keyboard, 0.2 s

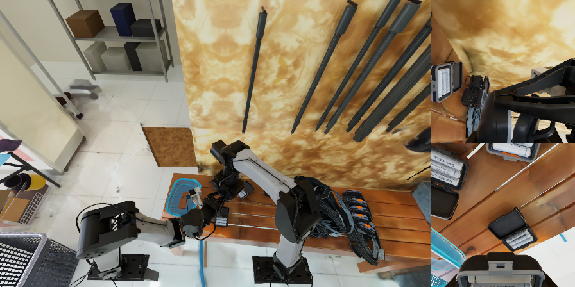R 42 707 325, -10 99 -13, 74 -2 -67, 61. L 29 707 311, 64 13 75, 5 -99 13, 44. Camera 846, 0 77 64, 100 0 0

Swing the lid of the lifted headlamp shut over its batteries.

R> f1 x5 L> x2
